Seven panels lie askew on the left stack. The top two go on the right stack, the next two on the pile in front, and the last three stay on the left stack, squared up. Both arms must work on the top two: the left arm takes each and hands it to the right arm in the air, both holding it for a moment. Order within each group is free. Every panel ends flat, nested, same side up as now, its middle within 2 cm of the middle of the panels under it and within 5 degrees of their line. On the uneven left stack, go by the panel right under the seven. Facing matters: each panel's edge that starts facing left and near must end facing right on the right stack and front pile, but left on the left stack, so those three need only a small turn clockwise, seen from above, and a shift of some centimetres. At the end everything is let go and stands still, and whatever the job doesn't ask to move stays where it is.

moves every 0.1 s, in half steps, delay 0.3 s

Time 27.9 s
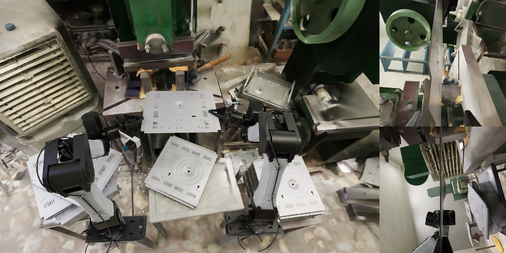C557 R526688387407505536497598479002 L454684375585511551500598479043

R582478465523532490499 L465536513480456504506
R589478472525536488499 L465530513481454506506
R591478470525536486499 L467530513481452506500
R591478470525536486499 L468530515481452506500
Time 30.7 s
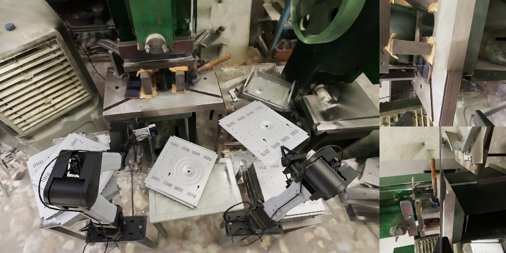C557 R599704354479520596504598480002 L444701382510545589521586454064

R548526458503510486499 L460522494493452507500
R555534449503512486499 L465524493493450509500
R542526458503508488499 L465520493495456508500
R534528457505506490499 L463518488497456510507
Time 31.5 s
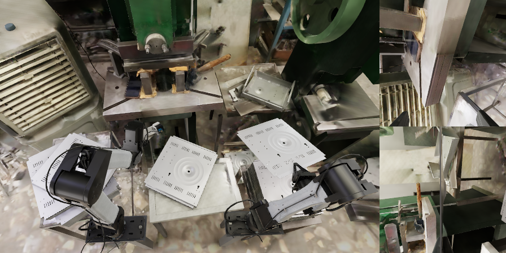C557 R615718341500528596505596472002 L443706381485552584530583453070

R519518450517502490499 L462518478499452512500
R518524439519506492499 L466518479499450512500
R516528433521508492499 L464524475497444514500
R508526436525506490499 L461528468497438516500
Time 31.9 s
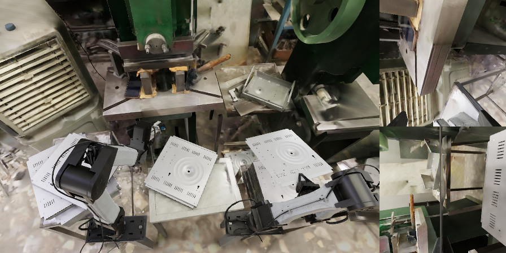C557 R622726332510531595504595469002 L443709380472554579535583456072

R494512457527500492499 L461524468499446516500
R487510467529498495499 L456528458500444520500
R483510472531496495499 L450530451500440522500
R480512478532494499499 L451534449502434524500
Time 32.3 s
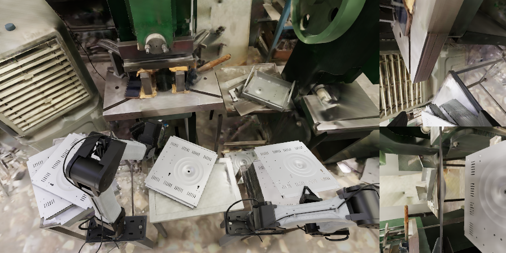C557 R629736320523531592504595468002 L443713379456557569542581460072

R478510480530496501499 L451534445504432526500
R473496491530494501499 L446534437503432530500
R468484501532494503499 L442534430503434532500
R469474505532496505499 L440532428503436534500
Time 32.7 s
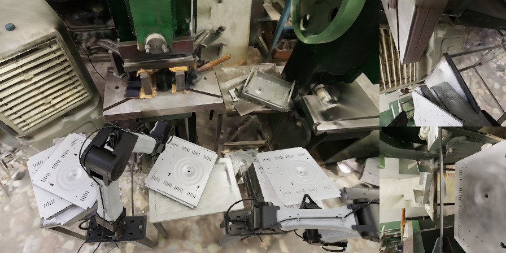C557 R631743315524529592506595469002 L442720376439558554549581469072

R471470505532498505499 L441528426503440536500
R475466506532498505499 L443526426502442538500
R478466504532498505499 L444520428500448540500
R478466504530498505499 L451504441501464536500
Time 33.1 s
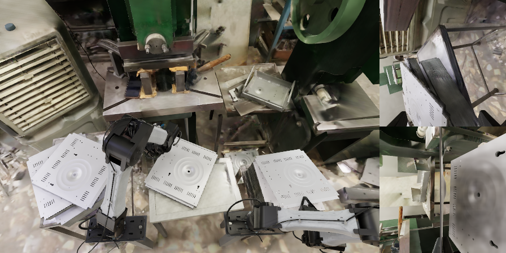C557 R630745314523529593507595469002 L438729369422555530553583484072

R476468504530498505499 L457496446499470534500
R478466504530500505499 L460492450497476532500
R480466504530500505499 L464498458495478530500
R482466504530500505499 L464498460491484527500
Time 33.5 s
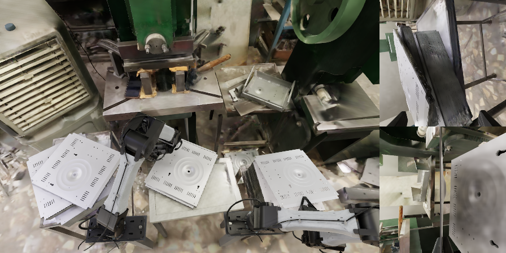C557 R629745314522529593507595469002 L435735362413548511548588497072

R482466504532500505499 L465494463490486525500
R482466504532500505499 L469490467492490525500
R480468504532500505499 L471492469492490525500
R478468504531500507499 L471492469490492525500
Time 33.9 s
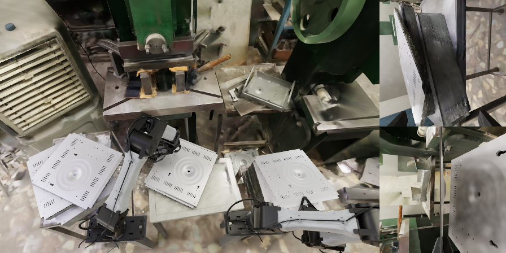C557 R629745314523529593508595469002 L433737359410544501544590503072

R478468504531498507499 L471492471488494525500
R478466504531498507499 L472490473488496523500
R478466504531498509499 L474486477488498523500
R478466504529500507499 L474484481488502521500
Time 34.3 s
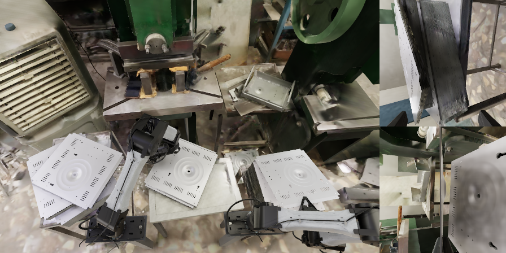C557 R630745314523528593508595469002 L433739357409541494541591508072

R480466504530500505499 L475482484486504519500
R482464504530500505499 L475482486486506519500
R482464504530500505499 L477484486486508519500
R482466504529500507499 L477484488486508517500
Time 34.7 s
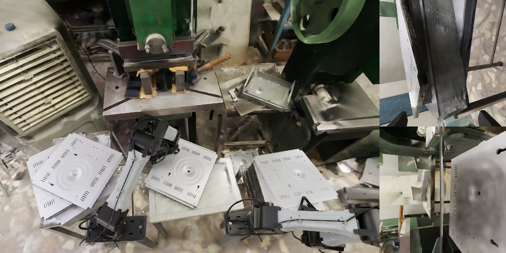C557 R629746314522529593507595469002 L432739355409539490538592510072

R482466504529500507499 L477486488486508517500
R482466504530500505499 L477486488486508517500
R482466504530500505499 L477486488486508517500
R482466504530500505499 L477486488486508517500
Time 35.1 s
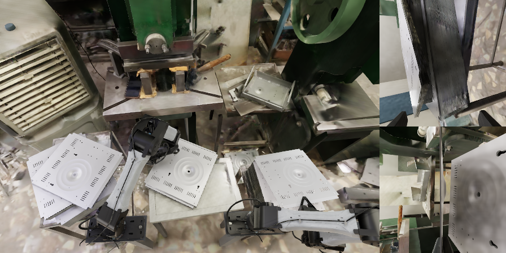C557 R629745314523528593508595469002 L432739355409539490538592510072

R480466504529498507499 L477486488486508517500
R480466504529498507499 L477486490486510517500
R478466504529498507499 L480486494491510515500
R480466504529500507499 L488488499495508510500
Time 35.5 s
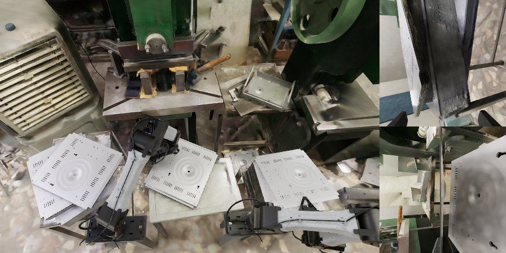C557 R630745314523528593508595469002 L432739354408538489537593509072

R482464504530500505499 L494490501497506508500
R484464504530500505499 L494492501497506506500
R484464502530500505499 L494494501497504506500
R484466502530500505499 L496494502498504504500
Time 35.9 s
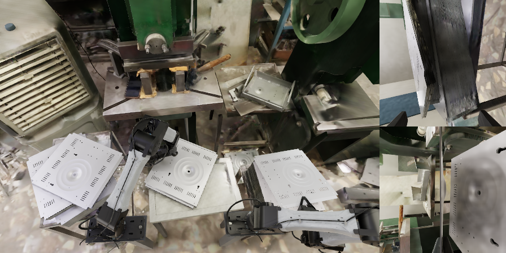C557 R629745314522529593507595469002 L430738353406534489533594505072

R482466504530500505499 L496494502498504504500
R482466504530500505499 L496496502500504504500
R482466504530500505499 L496494504500504504500
R482466504529500507499 L496494504500504504500
R480466504529498507499 L496496504500504504500
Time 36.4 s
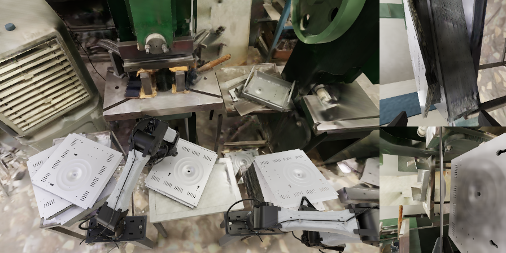C557 R629745314523528593508595469002 L430738353406533489533594504072

R480466504529498507499 L496494502498504504500
R478466504529498507499 L496494504498504504500
R480466504529500507499 L496494504498506504500
R482464504530500505499 L496496504500504504500
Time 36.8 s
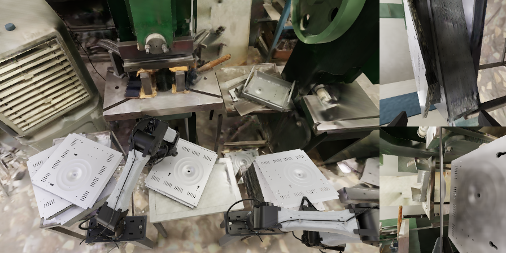C557 R629745314523528593507595469002 L430738353406533489533594504072

R484464504530500505499 L496496504500504504500
R484464502530500505499 L496496504500504504500
R484466502530500505499 L496496504500506504500
R482466504530500505499 L496496504498506504500
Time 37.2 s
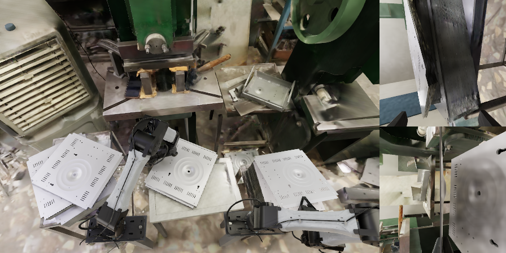C557 R629745314522529593507595469002 L430738353406533489533594504072

R482466504529500507499 L496496502
R482466504530500505499 L498496500
R482466504529500507499 L498496500
R482466504529500507499
